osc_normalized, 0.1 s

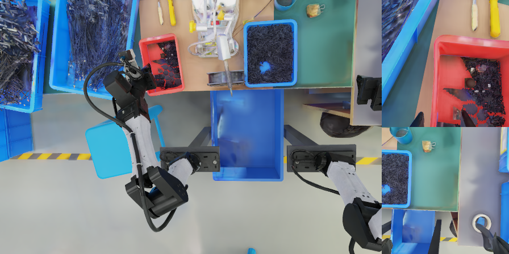R 270 -270 323, 47 0 -88, 2 -100 1, 92. L 344 367 93, 63 1 -78, 15 -98 11, 32. Camera 257 61 1032, -12 16 -98, -4 -99 -16

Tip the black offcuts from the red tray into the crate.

[0.000, 0.000, 0.000, 0.000, 0.000, 0.000, -1.00, -0.019, 0.002, 0.001, 0.002, -0.016, 0.004, 0.29]
